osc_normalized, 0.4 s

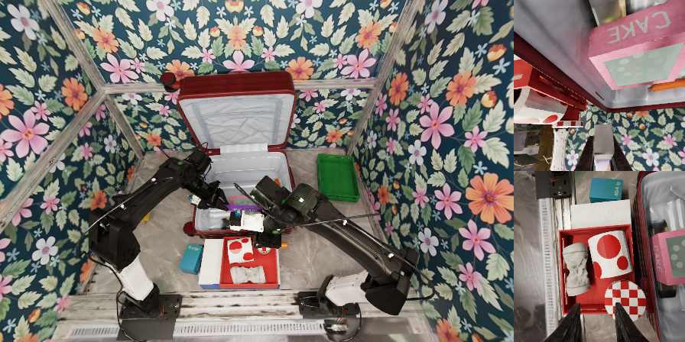R 129 -66 258, -4 45 -89, 99 -9 -8, 34. L 281 45 197, -16 -64 -75, 96 -27 3, 14. Camera -135 -72 897, 64 0 -77, -2 -100 -2

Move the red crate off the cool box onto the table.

[-0.450, 0.151, -0.376, -0.133, -0.068, 0.180, 0.42, -0.151, 0.315, 0.254, 0.140, -0.671, -0.450, 1.00]
